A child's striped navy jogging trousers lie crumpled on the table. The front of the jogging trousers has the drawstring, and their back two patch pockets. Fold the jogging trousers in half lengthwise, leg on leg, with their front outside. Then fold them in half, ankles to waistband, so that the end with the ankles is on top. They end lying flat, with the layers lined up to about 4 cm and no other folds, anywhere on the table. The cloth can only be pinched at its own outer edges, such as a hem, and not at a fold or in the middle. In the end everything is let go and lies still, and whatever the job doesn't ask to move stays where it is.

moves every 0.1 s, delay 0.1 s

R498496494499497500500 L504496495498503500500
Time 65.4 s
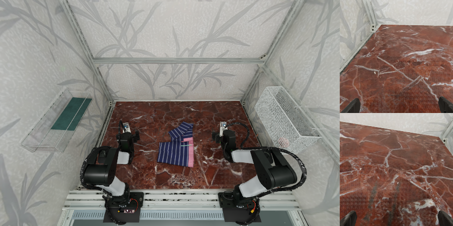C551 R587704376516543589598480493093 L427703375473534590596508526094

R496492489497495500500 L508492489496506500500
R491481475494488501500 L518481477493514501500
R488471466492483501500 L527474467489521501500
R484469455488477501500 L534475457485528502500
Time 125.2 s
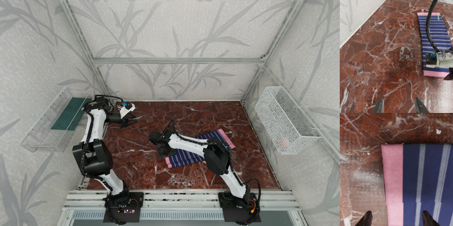C551 R494716337499599512596498527057 L451664371578554532539497408035

R498505501
R496511501
R495517502
R493520502
R494518502
R496515501
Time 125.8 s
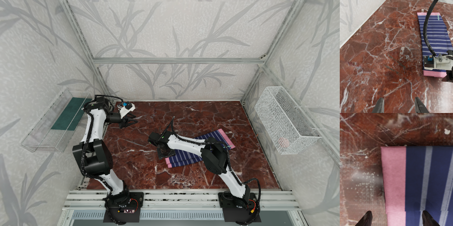C551 R493720338499599511596498527057 L451664371578554532539497408035

R498510500
R500508499
R501508498500499500483
R502508497500499500483
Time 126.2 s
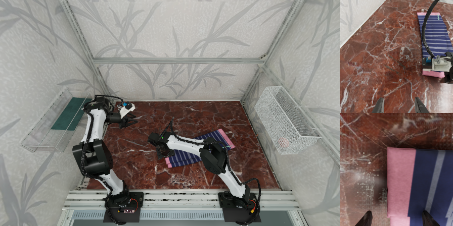C551 R492721339498599513596498526050 L451664371578554532539497408035

R501508496499499500474
R501507495498499500483
R501508495497500500480
R502508494497500499488
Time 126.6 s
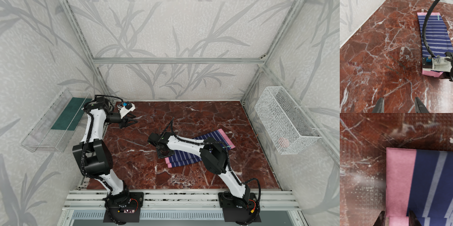C551 R492721339498599515596498526021 L451664371578554532539497408035

R502507494497500499487
R500507494497499500493
R500507494496499500487
R499507494496499501488
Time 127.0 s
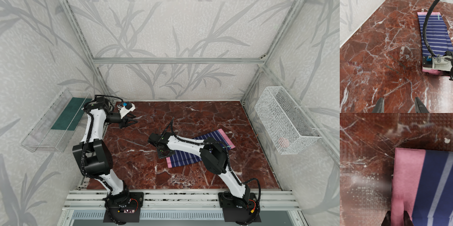C551 R493721339499599516596496526012 L451664371578555532539497408035

R499507495497499501488
R499507495497500501488
R499507495497500501490
R499507495496499500490
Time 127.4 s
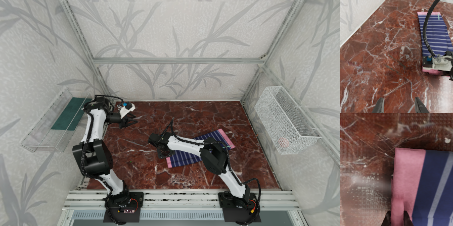C551 R493721339499599516596497526012 L450664371578555532539497408035

R499506495496499500490
R499506495497499500490
R499506495497499500490
R499506495497500500490
R499506495497500501490
R499506495497499501490
R499506495497499500490
R499506495497499500490
R499506495497499500490
R489504492498499501490
R480501489500499502490
R461496484504499504490
R445492480508498506490
R436487478510499508490
R438484481511501509490
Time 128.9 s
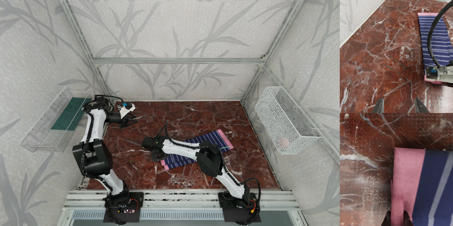C551 R478720333493598520595501530012 L450664371578555532539497408035

R450478489509504508490
R459472496507505508490
R489457506497504507490
R515444513487503506490
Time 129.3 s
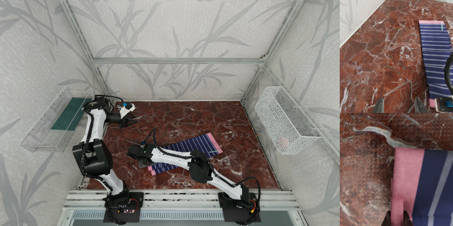C551 R461717328484596524595508530012 L450664371578555532539497408035

R537432515482501508490
R544414519483500514490
R546399517487498520490
R541396511491495523490
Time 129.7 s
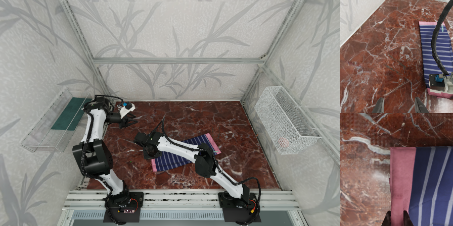C551 R476703334480598507596518522012 L450664371578555532539497408035

R531415506494494521490
R523436502495493517490
R512461497497494511490
R506475495498495507490
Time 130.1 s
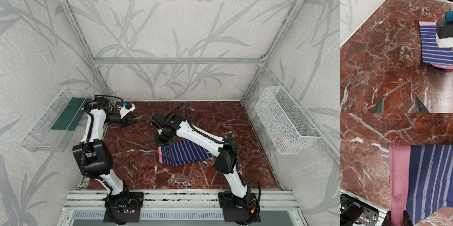C551 R484684338465594501591534521012 L450664371578555532539497408035

R502479494500496506490
R501477496501497506490
R501476497502497506490
R501474499503498506490
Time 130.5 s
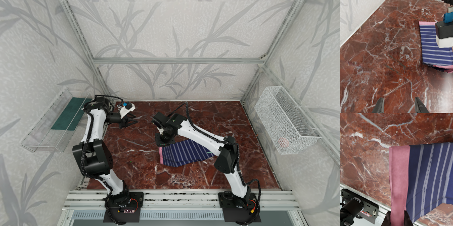C551 R485685337464593498591535522012 L450664371578555532539497408035

R501476499503498505490
R500481500503499504490
R499489500502499503490
R498496501
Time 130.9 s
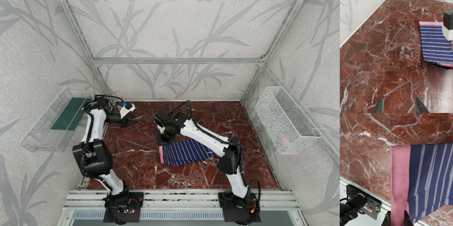C551 R485679336461592499589538525012 L450664371578555532539497408035

R498499502
R498500502
R498500501
R498500501
R498500502
R499500502
R498500501
R498500501
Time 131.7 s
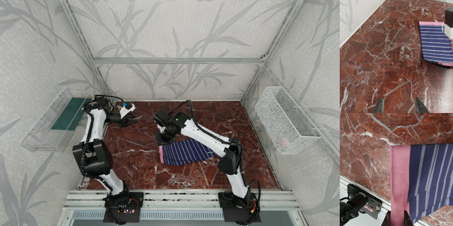C551 R485679336460592499589539525012 L450664371578555532539497408035

hold
hold
hold
R508497502499500502490
R515493505498500504490
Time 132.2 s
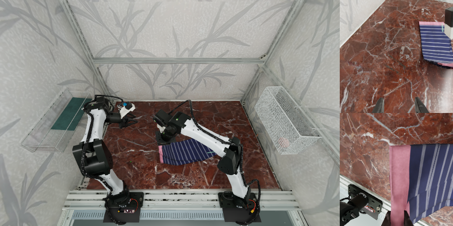C551 R484678337459591499588539526012 L450664371578555532539497408035

R534484509496500508490
R550476513495499513490
R561475517495498516490
R563476518495496518490
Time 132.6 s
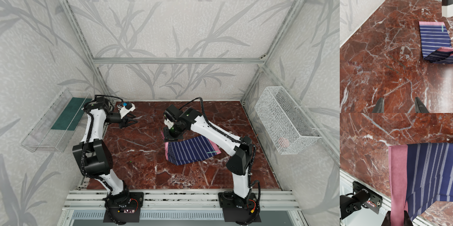C551 R499672342450587498585549520012 L450664371578555532539497408036

R561489518495494518490
R559502517494493518490
R559516514494492517490
R558522513494491518490
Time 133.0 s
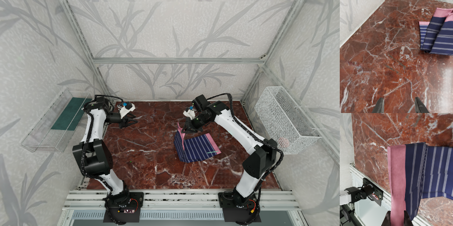C551 R522669352436577496575564517012 L450664371578555532539497408036

R556528510495491518490
R554532507495491519490
R550544504493491518490
R548553503491491517490
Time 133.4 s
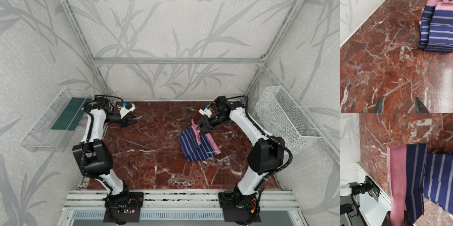C551 R543676360425566496564574518012 L450664371578555532539497408036

R544558501490492517490
R542558499491493517490
R539555497492495515490
R536552496492496514490
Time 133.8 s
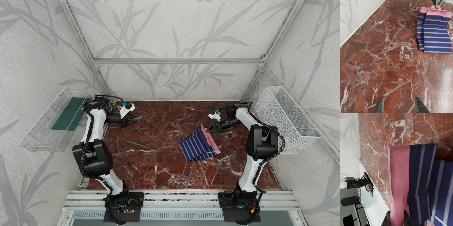C551 R560696365418556490554582518012 L450664371578555532539497408036

R531541496493496511490
R527532498494497509490
R517518494495498506514
R510512490494498503508
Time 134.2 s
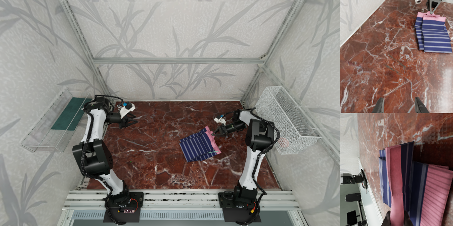C551 R571707369415551491549585520013 L450664371578555532539497408036

R505509487493498498521
R504507487493498494513
R510502489496500484514
R516494491499501474506
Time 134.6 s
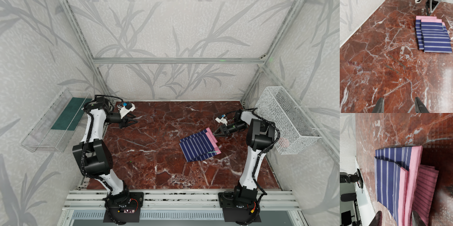C551 R574709370418556491553581523036 L450664371578555532539497408036

R518479492501501463500
R518470491501502455500
R507467484501501454500
R501465478501502455500
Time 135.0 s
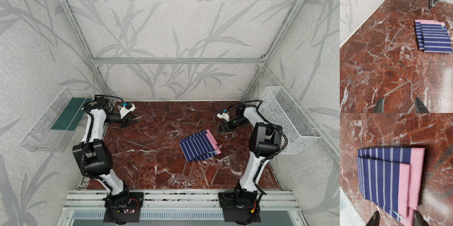C551 R577697371445584500579551533039 L450664371578555532539497408036

R492466469505500461500
R486466462508499466500
R483469458510498472500
R482474457511498476500
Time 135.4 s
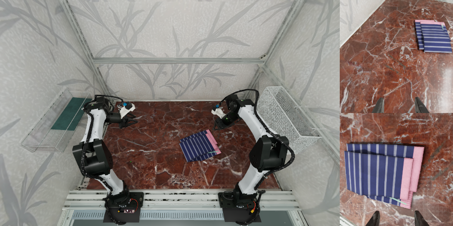C551 R568681363475596514588516545039 L450664371578555532539497408036

R489486467508499481500
R496494477505501484500
R505505488500504488500
R510512493497505491500
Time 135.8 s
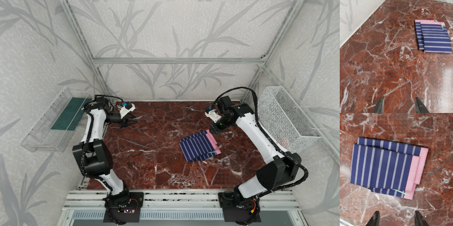C551 R561672356486596525586499551039 L450664371578555532539497408036

R510514494496505494500
R509513494495504495500
R508512494495503496500
R507511494496503496500
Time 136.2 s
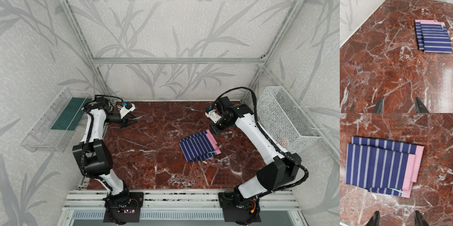C551 R562673356489596526587497549039 L450664371578555532539497408036

R506511493496502496500
R504508494496501497500
R502504497
R501502498
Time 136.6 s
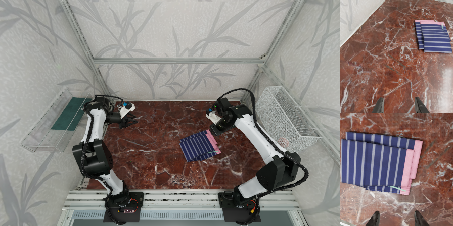C551 R564675355492597523588496548039 L450664371578555532539497408036

hold
hold
hold
hold
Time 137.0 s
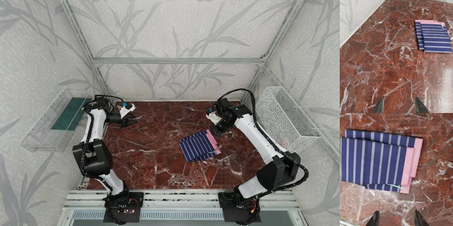C551 R564675354493597522588496548039 L450664371578555532539497408036

hold
hold
hold
hold
hold
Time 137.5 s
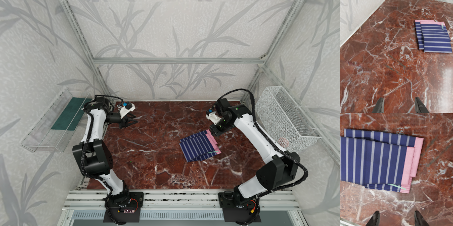C551 R564676354493597521588496548039 L450664371578555532539497408036

hold
R500506503499501500500
R502513506498502500500
R505531511494504499500
R508547516492506498500
R511561520489508497493
R511565522489509497493
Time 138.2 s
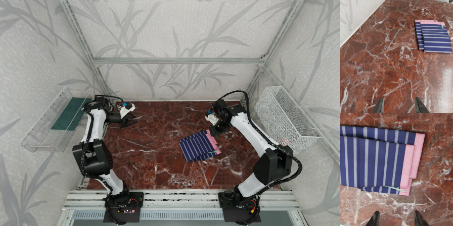C551 R566688357497599512590498544036 L450664371578555532539497408036

R511562523490509497492
R511559522491508498495
R509546517493507498500
R506534513496505499500
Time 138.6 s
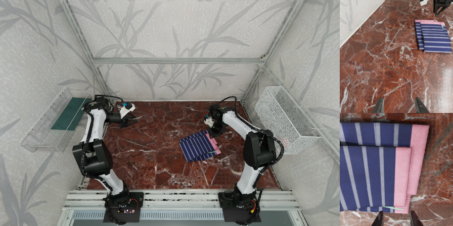C551 R570708363500600498593500537028 L450664371578555532539497408036

R503515508499503500500
R501504506
R501499503
R501499502
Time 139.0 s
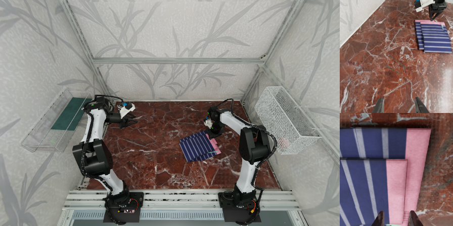C551 R570712365501600498594500535028 L450664371578555532539497408036

R502499501
R502499501
hold
hold
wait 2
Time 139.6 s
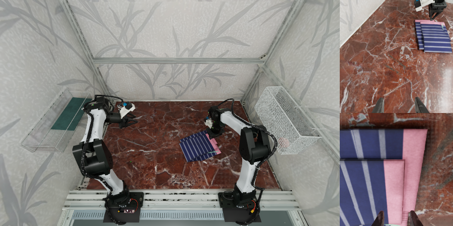C551 R570712366501600498594500534028 L450664371578555532539497408036

hold
R500505500
R500510500
R500515499
R501520497499501499500
R501521494
R501519494
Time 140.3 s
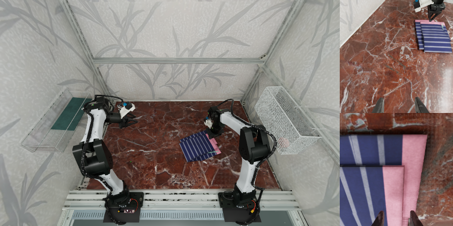C551 R570715366500600499594500534028 L450664371578555532539497408036

R501513495
R500509495
R500508494498500500485
R501508494498500500485
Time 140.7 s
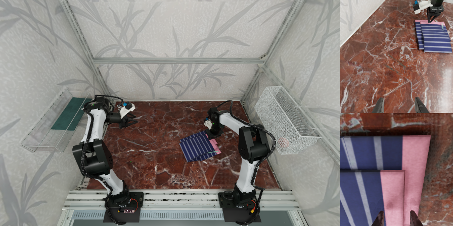C551 R570717367500600500594500533022 L450664371578555532539497408036

R501508493497500500487
R501507492497500499494
R501506493497500499488
R501504495498500499488
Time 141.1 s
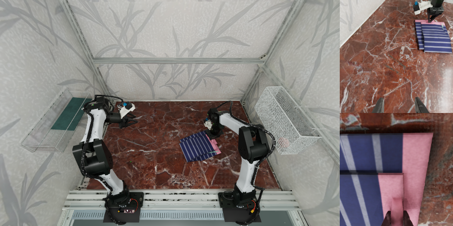C551 R570718366500600498594500533012 L450664371578555532539497408036

R500502498499499500489
R500501498
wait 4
R501497500
R502494502500501500490
R507494506500502500490
R511494510500504500490
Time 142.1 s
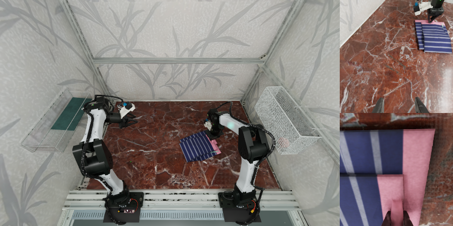C551 R570718366500600498594500533012 L450664371578555532539497408036

R512494513500504500490
R511494514500504500490
R506494511
R503495508
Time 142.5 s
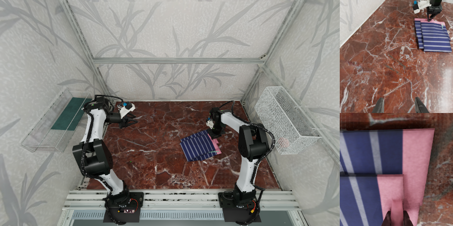C551 R574718368501600497596500529012 L450664371578555532539497408036

R501495506
R501495506
R501495506
R501495506
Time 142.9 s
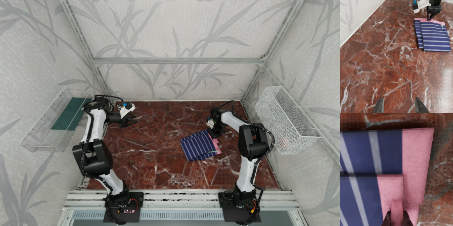C551 R574718368501600496596501529012 L450664371578555532539497408036

R500495506
R500496505
R500497503
hold
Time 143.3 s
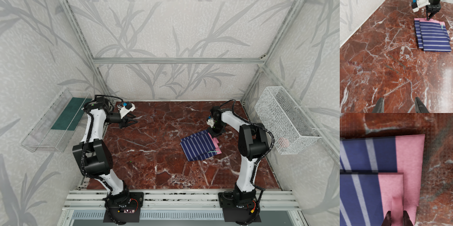C551 R574717370500600498596500528012 L450664371578555532539497408036

hold
hold
hold
hold
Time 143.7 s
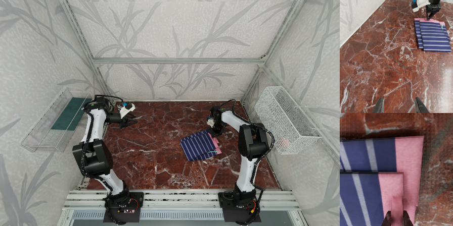C551 R574717370500600497596500528011 L450664371578555532539497408036

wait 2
R500500500501500500506
R500501500
R500502500501500500514
R500502500500500500508
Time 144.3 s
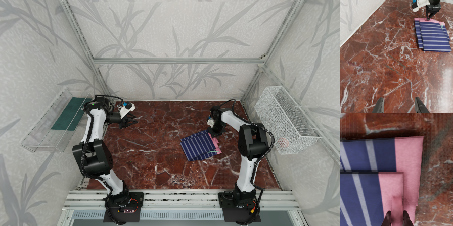C551 R574717370500600497596500528015 L450664371578555532539497408036

R500501499500500500513
R500499499500500500507
R500484499500500500506
R500469500
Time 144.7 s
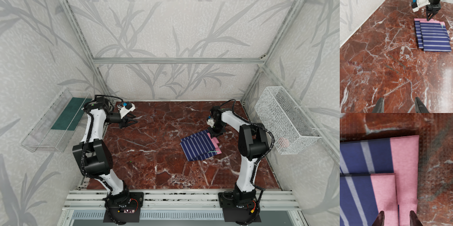C551 R574717370500600497596500528028 L450664371578555532539497408036

R498454497502499500500
R497445492504499501500
R496439482505498501500
R494433478507497502500
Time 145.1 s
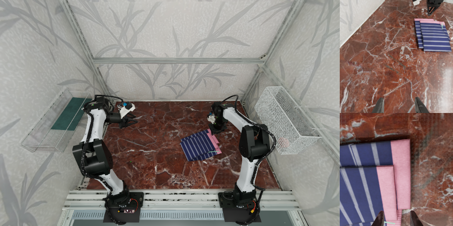C551 R574704370500600500596500528029 L450664371578555532539497408036

R493438479508497502500
R491447481507496501500
R494467486504497500500
R496483490
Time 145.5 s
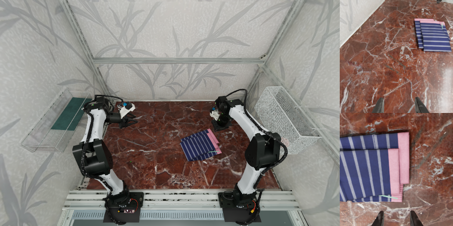C551 R573688365498600507595499531029 L450664371578555532539497408036

R498492494
R498493496
R498493497
R497493498
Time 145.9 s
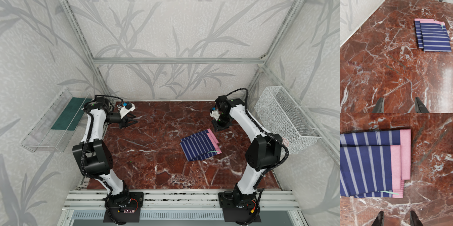C551 R573687364499600506595499531029 L450664371578555532539497408036

R498493498
R498494499
R500496499
hold
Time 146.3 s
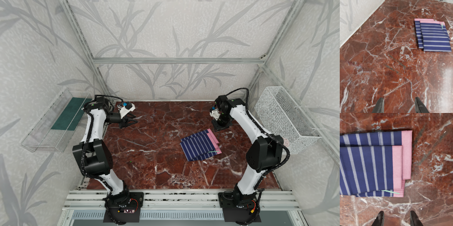C551 R572685364498600508595499532029 L450664371578555532539497408036

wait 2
R500507505499500500500
R500513509
R500527521497499500500
R500541532495499499500
R499553542494498499500
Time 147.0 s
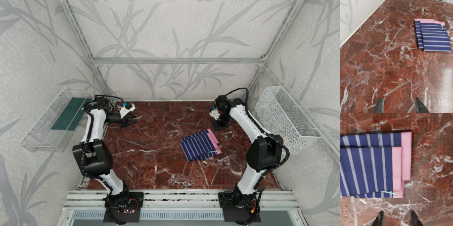C551 R572689367499600506594499533029 L450664371578555532539497408036

R500556546495498499500
R501552546496498500500
R501549545497497500500
R501540536498497500500
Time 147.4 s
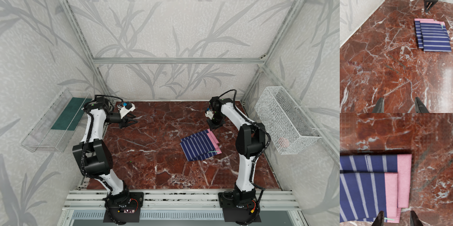C551 R571706380500600499594500535029 L450664371578555532539497408036

R502533526498498500500
R502520514
R503512508
R503509504
